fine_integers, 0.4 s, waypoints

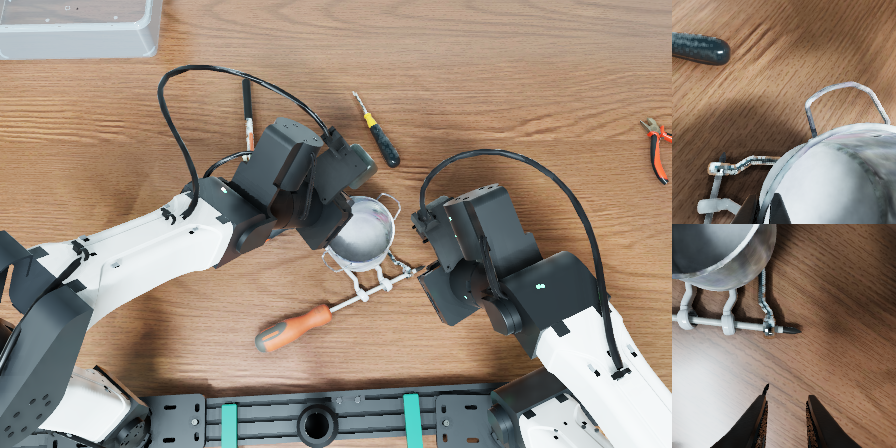R 179 -159 104, 33 21 -92, 53 -85 0, 20. L 284 -34 85, 32 -57 -76, -81 -58 10, 7. Camera -19 -32 841, 34 1 -94, -1 -100 -2
17918,-15852,10386,-28600,-8128,-5782,2023,28426,-3384,8499,23575,-11584,7975,662

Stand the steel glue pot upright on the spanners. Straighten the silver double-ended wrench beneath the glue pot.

17966,-15881,10475,-28643,-8069,-5760,2082,28721,-2999,7494,23820,-11480,7718,0
